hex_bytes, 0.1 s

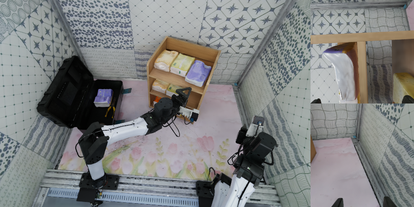R 426 665 329, 42 34 84, 91 -17 -38, 45. L 157 638 492, 69 4 72, -5 100 -1, 89. Camera 959, 0 82 57, 100 0 0

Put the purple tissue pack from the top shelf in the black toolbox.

8008008008008008008167FA7E48428007F380302D
